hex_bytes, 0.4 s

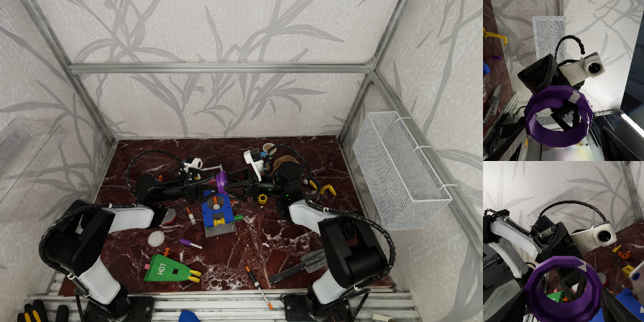R -40 624 421, -100 -5 5, 2 49 87, 75. L -87 625 419, 98 -17 8, -17 -99 -1, 74. Camera 892, 0 78 63, 100 0 0

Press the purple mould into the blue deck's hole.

77A8B287656D53F823A108048056749CB82FA3435B
